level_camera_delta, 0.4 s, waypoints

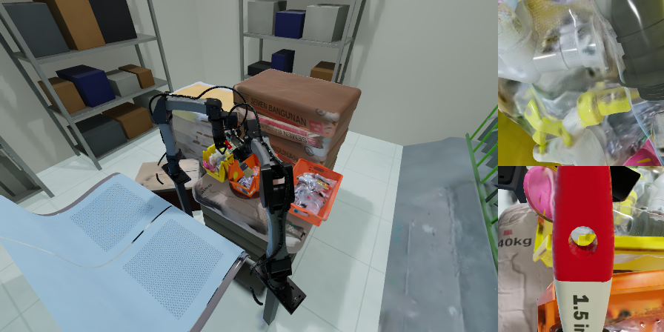R -58 628 792, -46 74 49, 67 -7 74, 20. L -150 675 932, 2 99 15, 26 14 -96, 87. Camera 841, 0 66 75, 100 0 0

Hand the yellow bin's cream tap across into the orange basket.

R500500500500500500480 L501544511500495498501
